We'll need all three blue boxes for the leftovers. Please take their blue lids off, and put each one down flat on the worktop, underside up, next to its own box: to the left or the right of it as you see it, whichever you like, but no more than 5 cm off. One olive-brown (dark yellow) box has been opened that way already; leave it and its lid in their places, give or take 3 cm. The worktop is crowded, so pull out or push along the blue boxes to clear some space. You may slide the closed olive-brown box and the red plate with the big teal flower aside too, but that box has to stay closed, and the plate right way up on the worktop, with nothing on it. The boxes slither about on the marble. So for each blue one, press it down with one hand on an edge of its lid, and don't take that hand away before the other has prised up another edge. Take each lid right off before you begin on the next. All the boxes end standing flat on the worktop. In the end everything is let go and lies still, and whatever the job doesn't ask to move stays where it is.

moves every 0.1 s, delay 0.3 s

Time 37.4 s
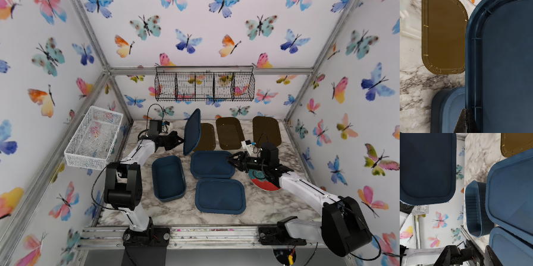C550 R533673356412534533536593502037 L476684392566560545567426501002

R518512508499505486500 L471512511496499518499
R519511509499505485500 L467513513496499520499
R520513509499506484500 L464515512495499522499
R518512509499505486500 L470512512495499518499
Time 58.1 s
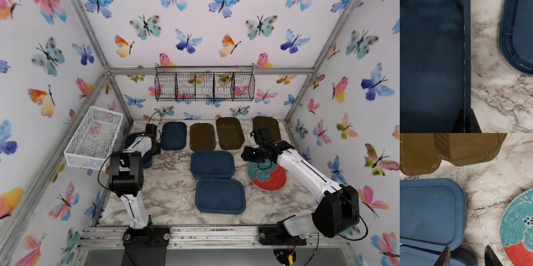C550 R556682366475588540596527499037 L427711391480592534598516514005

L503497540502506498495
L502497536501505498495
L502497537501505498495
L503498532501504498495
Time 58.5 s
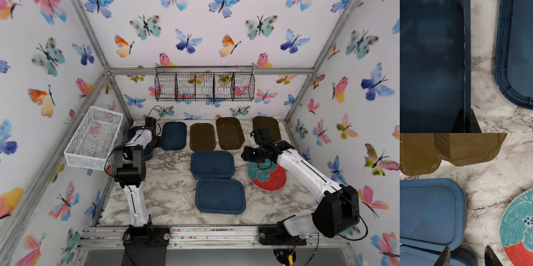C550 R556682366475588540596527499037 L426711403483592536599515509005

L503499525500503498495
L503499522501503498495
L503499518501503497495
L503500515501502497495
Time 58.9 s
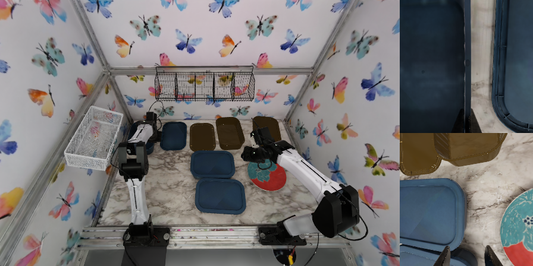C550 R556682366475588540596527499037 L426711413484592536599515505005

L503500515501502497495
L503501515
L503502514
L503502511
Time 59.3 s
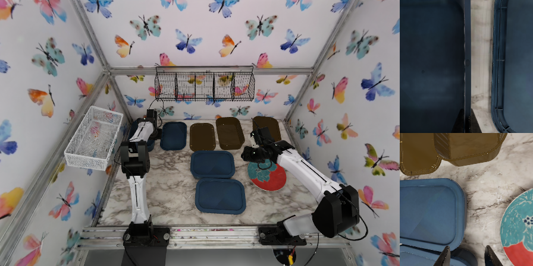C550 R556682366475588540596527499037 L426711418485592537599515504005

L503502510
L504502511
L504502510
L504503508
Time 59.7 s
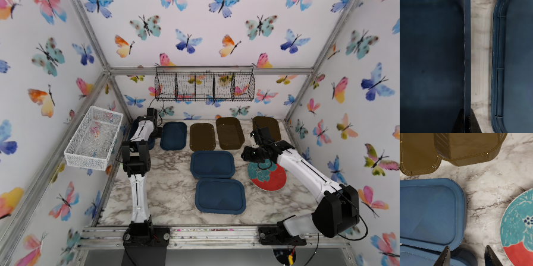C550 R556682366475588540596527499037 L426711421485592537599515503005

L504503505
L504503505
L504503505
L504503505
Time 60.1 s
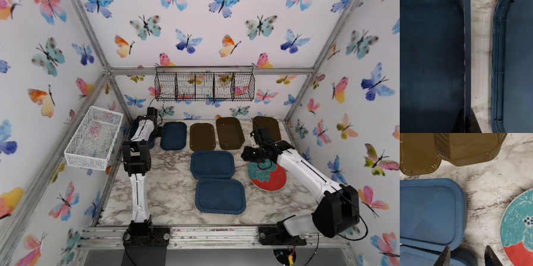C550 R556682366475588540596527499037 L426711422485592537599515503005

L504503505
L504502505
L503502505
L503502504
L502502504
L502502503
L502502503
L502503503
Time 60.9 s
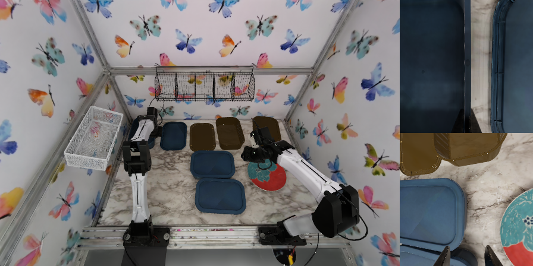C550 R556682366475588540596527499037 L426711422485592537599514503005

L502503503
L502502503
L502502503
L502502503
L502502503
L502502503
L502502503
L502502503
L502502503
L502502503
L502502503
L502502503500501499515
L502502503500501499515
L502502502500501499513
L501497500
L500491500
L500490501
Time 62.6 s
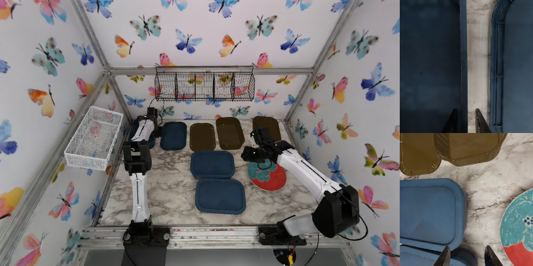C550 R556682366475588540596527499037 L427713423487592536599513502019

L501483499
L502476496
L505463492503500501500
L508449487504500501500
L510441486505500501500
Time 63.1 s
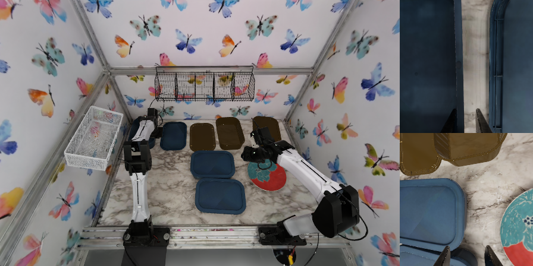C550 R556682366475588540596527499037 L427714423488593536599512502020

L513433480505500500500
L518434476505500500500
L521439471
L526450466502499498500
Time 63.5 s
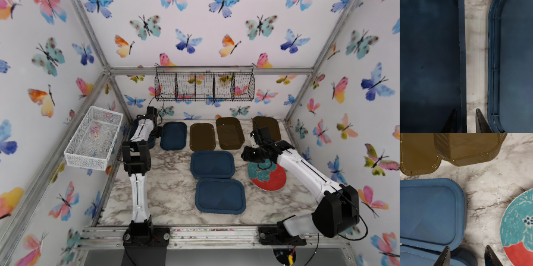C550 R556682366475588540596527499037 L427708421488592536599513501020

L530458464501499496500
L530465462501498495500
R499501499 L533471464502498494500
R498502499 L536475464503498492500
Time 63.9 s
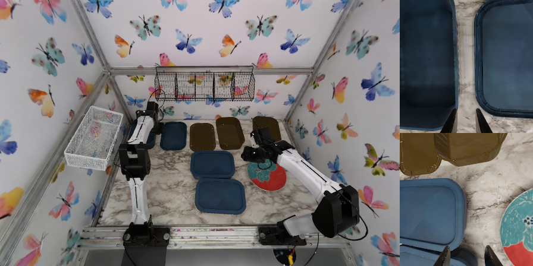C550 R556682366475588540596527499037 L433695415489592539599512500020

R497503499499499501500 L538477465504498491500
R498503499 L528477477506498493500
R496505499 L528477479507498492500
R494507499497499501500 L530477478507498492500
